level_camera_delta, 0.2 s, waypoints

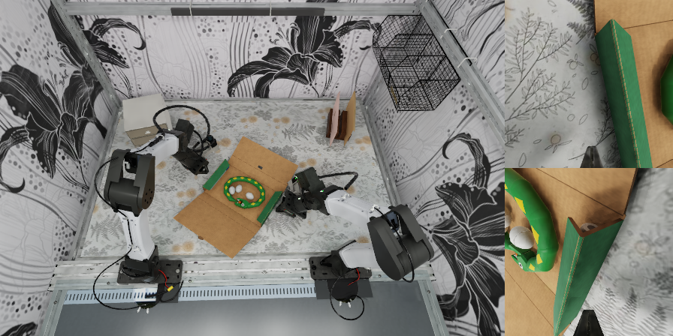R 109 902 350, -61 78 8, 76 62 -20, 0. L -165 902 506, 43 90 2, 66 -30 -69, 0. Camera 936, 1 87 50, 100 -2 0

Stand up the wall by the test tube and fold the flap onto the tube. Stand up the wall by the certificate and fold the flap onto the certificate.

R496499504501499500500 L532496493497507491500
